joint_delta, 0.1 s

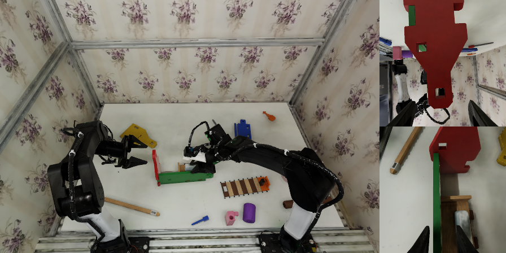R joints 38 103 69 -26 -34 -43, 271 35 107, -1 70 -72, 100 3 1, 33. L joints 14 96 73 -79 59 -73, 290 228 185, 10 -86 -50, 99 9 5, 67. Camera -149 59 875, 64 -2 -77, -2 -100 0

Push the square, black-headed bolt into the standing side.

R456454464447467433499 L497492540455421539501
